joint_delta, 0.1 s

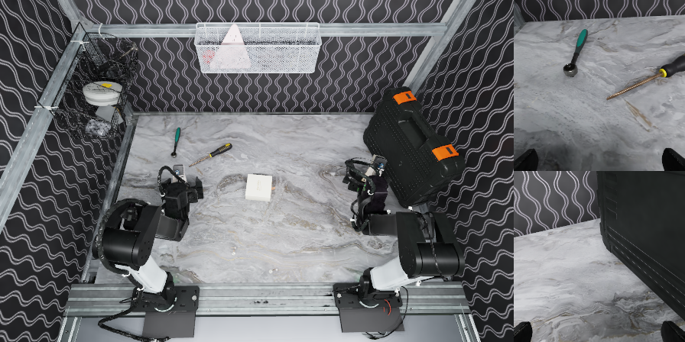R joints -1 90 21 51 14 10, 389 -353 108, 92 -25 -30, -29 -95 -9, 93. L joints -10 97 20 52 -15 -3, 383 286 62, 90 11 -41, 9 -99 -7, 93. Camera -109 36 947, 51 -1 -86, -2 -100 0

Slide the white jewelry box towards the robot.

L487486517455493489461
